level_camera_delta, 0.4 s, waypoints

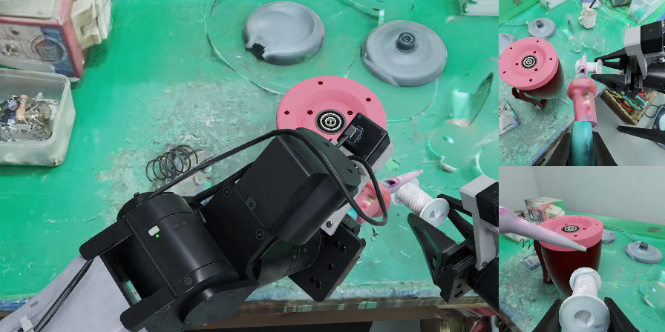R 202 683 369, -53 16 83, 85 1 53, 41. L 76 562 295, 50 70 51, 71 0 -70, 21. Camera 855, -1 84 54, 100 1 0

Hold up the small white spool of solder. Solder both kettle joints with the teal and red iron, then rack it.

R500500500500500500459 L497514496497500505479
